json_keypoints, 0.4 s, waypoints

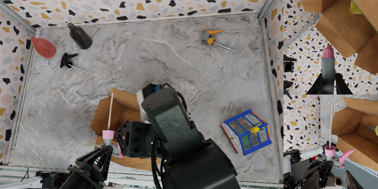R 175 -95 388, 14 74 -66, 4 -67 -74, 44. L 140 -26 334, 78 -43 -45, 1 73 -68, 20. Camera 146 -210 844, 27 18 -95, 4 -98 -17
{"right": {"points": [159.0, -183.5, 467.4, 174.1, -73.2, 412.4, 176.5, -116.2, 364.5]}, "left": {"points": [46.0, 26.0, 388.0, 139.8, -11.2, 320.0, 139.3, -40.6, 347.3]}}

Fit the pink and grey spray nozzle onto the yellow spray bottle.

{"right": {"points": [110.8, -219.2, 460.0, 158.5, -122.4, 398.2, 165.2, -173.1, 358.1]}, "left": {"points": [68.9, 25.6, 423.4, 147.2, -24.0, 346.6, 152.1, -35.9, 361.9]}}
